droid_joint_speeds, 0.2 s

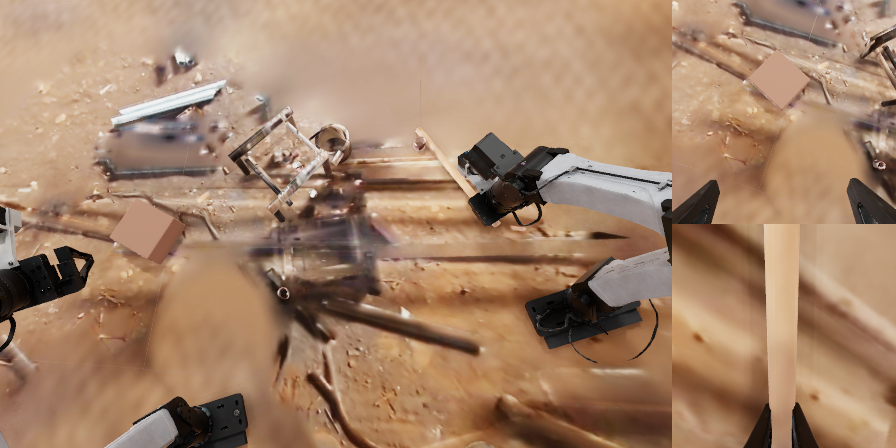R joints 22 86 43 -38 2 8, 241 -307 24, 16 2 -99, 24 -97 2, 15. L joints 12 76 97 -82 7 12, 281 439 310, 49 -2 -87, -3 -100 0, 94. Camera 3 -18 855, 35 3 -94, -28 -95 -14

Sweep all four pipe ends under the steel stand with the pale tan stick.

[0.69, 0.22, 0.23, -0.14, 0.07, 0.50, 1.00, 0.00, 0.00, 0.00, 0.00, 0.00, 0.00, 0.00]
